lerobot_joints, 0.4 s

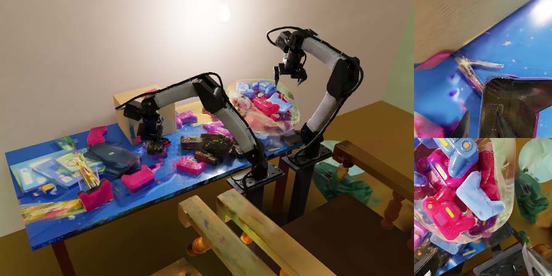R joints 0 70 82 -85 11 29, 229 -169 256, 32 -19 -93, -50 -87 0, 91. L joints 44 129 104 -54 19 75, 385 439 53, 36 -8 -93, -52 -85 -13, 26. Camera -777 828 864, 72 -42 -55, -50 -86 0
{"right_j1.pos": 0.0, "right_j2.pos": 69.5, "right_j3.pos": 82.4, "right_j4.pos": -84.6, "right_j5.pos": 11.3, "right_j6.pos": 29.0, "right_grip.pos": 100, "left_j1.pos": 43.7, "left_j2.pos": 128.7, "left_j3.pos": 104.4, "left_j4.pos": -53.7, "left_j5.pos": 18.9, "left_j6.pos": 74.8, "left_grip.pos": 29}

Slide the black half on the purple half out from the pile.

{"right_j1.pos": 0.0, "right_j2.pos": 69.5, "right_j3.pos": 82.4, "right_j4.pos": -84.6, "right_j5.pos": 11.3, "right_j6.pos": 29.0, "right_grip.pos": 100, "left_j1.pos": 43.7, "left_j2.pos": 128.7, "left_j3.pos": 104.4, "left_j4.pos": -53.7, "left_j5.pos": 18.8, "left_j6.pos": 74.7, "left_grip.pos": 23}
